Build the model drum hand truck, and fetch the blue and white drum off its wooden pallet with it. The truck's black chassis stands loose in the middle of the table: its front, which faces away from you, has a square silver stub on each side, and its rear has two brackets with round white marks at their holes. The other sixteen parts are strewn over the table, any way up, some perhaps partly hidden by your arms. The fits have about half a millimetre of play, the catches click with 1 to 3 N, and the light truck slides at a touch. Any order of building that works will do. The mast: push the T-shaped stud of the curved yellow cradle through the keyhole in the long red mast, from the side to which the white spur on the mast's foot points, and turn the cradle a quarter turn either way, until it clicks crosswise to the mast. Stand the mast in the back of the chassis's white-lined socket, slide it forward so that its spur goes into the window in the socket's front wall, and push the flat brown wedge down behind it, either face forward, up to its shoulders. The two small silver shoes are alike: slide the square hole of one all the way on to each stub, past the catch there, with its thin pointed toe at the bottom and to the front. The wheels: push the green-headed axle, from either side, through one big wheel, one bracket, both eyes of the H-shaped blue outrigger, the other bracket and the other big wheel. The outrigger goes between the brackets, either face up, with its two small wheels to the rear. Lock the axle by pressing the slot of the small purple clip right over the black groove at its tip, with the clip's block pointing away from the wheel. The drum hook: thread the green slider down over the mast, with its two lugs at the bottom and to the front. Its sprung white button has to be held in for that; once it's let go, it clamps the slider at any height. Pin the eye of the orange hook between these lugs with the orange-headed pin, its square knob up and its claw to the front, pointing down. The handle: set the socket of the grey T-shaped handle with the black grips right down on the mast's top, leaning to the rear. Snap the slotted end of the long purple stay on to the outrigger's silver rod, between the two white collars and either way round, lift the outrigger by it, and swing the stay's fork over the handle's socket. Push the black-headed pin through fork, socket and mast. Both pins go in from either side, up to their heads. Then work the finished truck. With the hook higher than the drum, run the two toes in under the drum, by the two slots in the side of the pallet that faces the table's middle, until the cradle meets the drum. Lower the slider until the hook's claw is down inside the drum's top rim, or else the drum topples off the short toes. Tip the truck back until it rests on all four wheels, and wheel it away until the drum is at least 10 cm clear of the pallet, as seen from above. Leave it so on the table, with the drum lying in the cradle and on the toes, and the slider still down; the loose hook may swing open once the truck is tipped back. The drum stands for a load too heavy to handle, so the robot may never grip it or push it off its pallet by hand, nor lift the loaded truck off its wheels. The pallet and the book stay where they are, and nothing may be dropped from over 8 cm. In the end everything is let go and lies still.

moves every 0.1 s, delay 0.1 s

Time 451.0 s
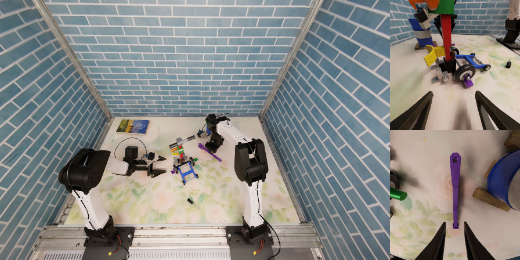C550 R527689366502600497563501578032 L457693344596527511513495401073

R498518503 L520504503
R498511503 L513502505502497501500
R497508504 L511501506502496501500
R497507504 L510501505502497501500
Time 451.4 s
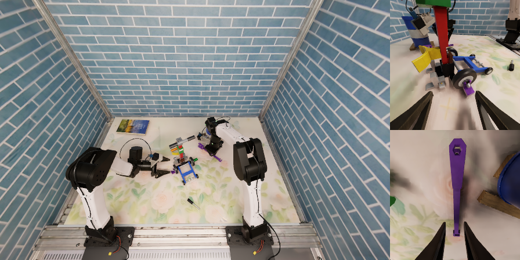C550 R527692366502600497563501578032 L461693344596527511513496401073

R497509503 L512503503501498501500
R498510503 L512503503
R498508502 L509502504501498501500
R498507502 L509501505502497501500
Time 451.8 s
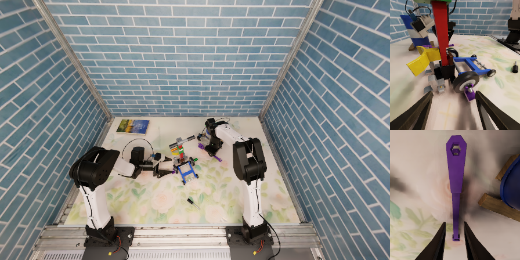C550 R527695367502600498563501578032 L464695344596527511513494401073

R497507502 L509500506503497501500
R498506502 L509500505503498501500
R498505501 L507500504502498501500
R498502501 L505499504502498501500
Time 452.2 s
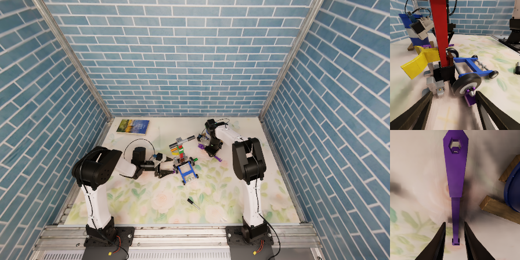C550 R527697367502600498563500578032 L465695344596527511513495401073

R498501501 L504499504502498501500
R499501501 L504499503502498501500
R499501501 L504499503502498501500
L503499503
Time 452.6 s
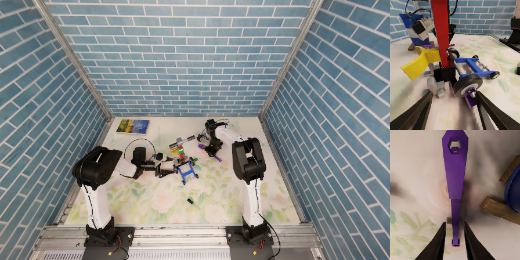C550 R527697367502600498563500578032 L466695345595527512514495401073

L501499502
hold
R500500500500500499468 L500500501501499501460
R500500500500500499468 L500500501501499501460
